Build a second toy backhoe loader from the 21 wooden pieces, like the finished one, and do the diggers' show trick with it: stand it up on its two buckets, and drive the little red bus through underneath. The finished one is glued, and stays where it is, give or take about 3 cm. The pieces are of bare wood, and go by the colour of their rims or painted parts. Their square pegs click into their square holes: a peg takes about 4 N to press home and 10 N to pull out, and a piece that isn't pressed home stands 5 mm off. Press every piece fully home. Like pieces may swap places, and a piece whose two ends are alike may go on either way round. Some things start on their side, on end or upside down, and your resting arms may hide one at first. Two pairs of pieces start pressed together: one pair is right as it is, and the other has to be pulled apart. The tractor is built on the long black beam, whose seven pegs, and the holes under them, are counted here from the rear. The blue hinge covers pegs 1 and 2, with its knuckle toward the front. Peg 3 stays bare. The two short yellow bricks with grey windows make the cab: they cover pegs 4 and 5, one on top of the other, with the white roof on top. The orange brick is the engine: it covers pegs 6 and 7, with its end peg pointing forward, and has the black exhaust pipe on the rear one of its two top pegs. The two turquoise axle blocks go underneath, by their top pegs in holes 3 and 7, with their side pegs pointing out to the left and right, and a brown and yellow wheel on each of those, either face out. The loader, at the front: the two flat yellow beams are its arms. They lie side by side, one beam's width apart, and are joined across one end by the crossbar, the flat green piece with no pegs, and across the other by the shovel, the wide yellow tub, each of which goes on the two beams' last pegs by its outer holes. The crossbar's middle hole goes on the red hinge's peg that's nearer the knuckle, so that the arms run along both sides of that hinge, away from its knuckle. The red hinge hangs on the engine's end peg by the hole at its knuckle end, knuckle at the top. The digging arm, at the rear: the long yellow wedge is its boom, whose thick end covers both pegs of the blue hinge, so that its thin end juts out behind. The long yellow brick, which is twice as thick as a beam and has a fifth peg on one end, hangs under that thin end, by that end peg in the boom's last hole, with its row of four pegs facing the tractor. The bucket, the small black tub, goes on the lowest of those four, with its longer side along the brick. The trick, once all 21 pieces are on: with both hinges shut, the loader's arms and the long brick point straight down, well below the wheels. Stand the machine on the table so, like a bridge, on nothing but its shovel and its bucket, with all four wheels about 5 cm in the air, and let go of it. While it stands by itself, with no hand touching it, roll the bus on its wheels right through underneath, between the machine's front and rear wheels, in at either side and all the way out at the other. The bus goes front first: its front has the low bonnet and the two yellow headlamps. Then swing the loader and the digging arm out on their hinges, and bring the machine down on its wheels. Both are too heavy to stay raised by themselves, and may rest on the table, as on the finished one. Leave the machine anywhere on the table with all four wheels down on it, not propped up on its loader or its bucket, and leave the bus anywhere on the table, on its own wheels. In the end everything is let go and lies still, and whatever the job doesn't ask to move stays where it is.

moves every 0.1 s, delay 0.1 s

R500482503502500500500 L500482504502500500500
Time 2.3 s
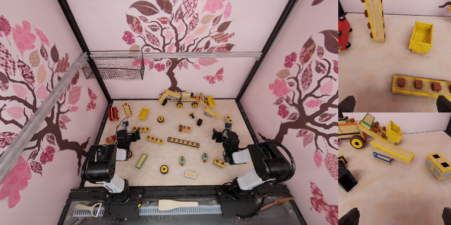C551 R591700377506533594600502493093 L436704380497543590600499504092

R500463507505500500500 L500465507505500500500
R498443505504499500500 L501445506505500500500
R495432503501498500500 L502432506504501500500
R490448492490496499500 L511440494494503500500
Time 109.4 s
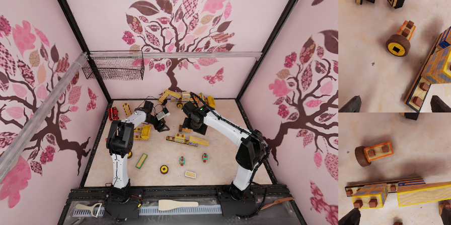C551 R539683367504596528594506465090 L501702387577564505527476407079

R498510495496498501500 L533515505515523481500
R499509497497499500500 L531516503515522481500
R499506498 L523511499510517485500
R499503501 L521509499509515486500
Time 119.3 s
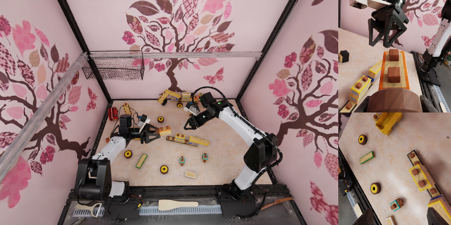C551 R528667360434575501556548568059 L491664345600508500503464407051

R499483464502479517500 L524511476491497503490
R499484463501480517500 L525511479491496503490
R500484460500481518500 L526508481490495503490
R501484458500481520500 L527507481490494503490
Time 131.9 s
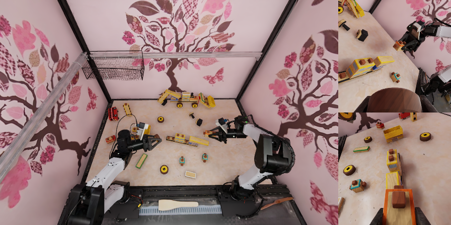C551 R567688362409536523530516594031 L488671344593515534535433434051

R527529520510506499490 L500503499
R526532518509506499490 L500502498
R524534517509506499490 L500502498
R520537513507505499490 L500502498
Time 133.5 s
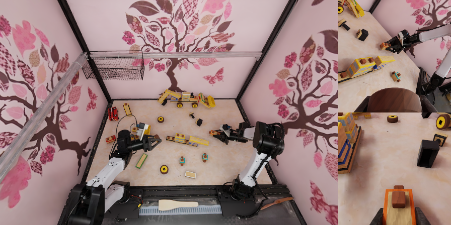C551 R582712375415534540540494591031 L488672344593515533535434434051

R499514489495501502490
R499512489495501503490
R499511489495501503490
R498510489494501503490
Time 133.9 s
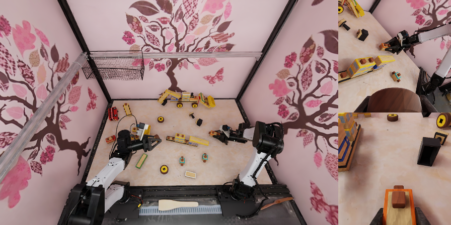C551 R582713375415534540540494591031 L488672344593515533535434434051

R498510489494501503490
R498509489494501503490
R498508491495501502490
R499504494497501502490
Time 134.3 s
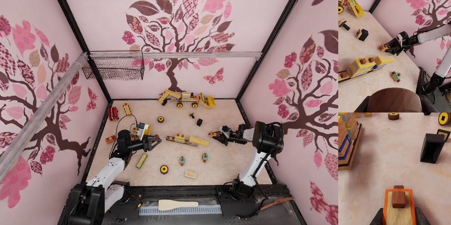C551 R582715373414534539541497591031 L488672344593515533535434434051

R500501498
hold
hold
hold
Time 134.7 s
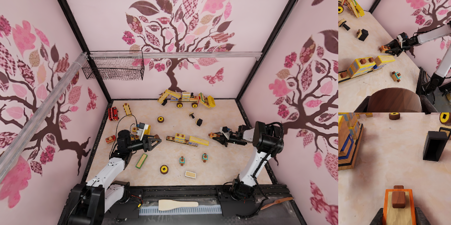C551 R581715373414533539541498591031 L488672344593515533535434434051

R500500500499500500529
R500500500499500500529
R500500500499500500520
hold
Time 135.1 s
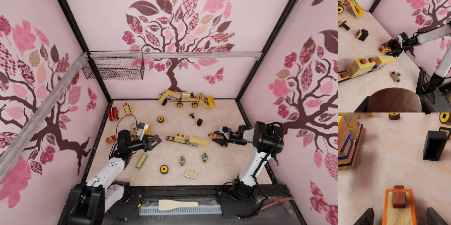C551 R581715373414533539541498591058 L488672344593515533535434434051

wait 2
R509495501502500499500
R517491502504500498500
R523488499504500498500
R523489494503499499500
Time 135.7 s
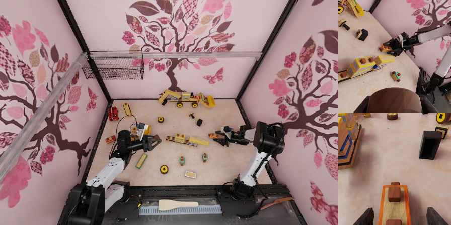C551 R586713374415534542543497590058 L488672344593515533535433434051

R522489485
R523489481
R509482486495497496528
R493476493490497492528
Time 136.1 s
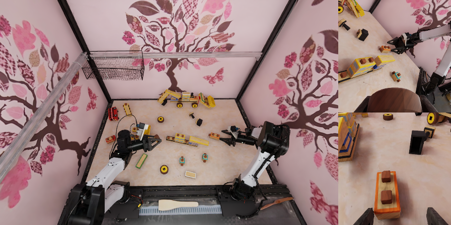C551 R596710372416533543545496589071 L488672344593515533535434434051

R472478500484498490515
R462479507480501487500
R469489507482503489500
R475493511482508489500
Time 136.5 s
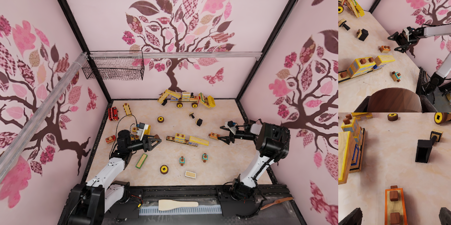C551 R584702373417544534540505591086 L488672344593515533535434434051

R478492516483511489500
R480488518486512488500
R473482520488513488500
R473480522489515488500
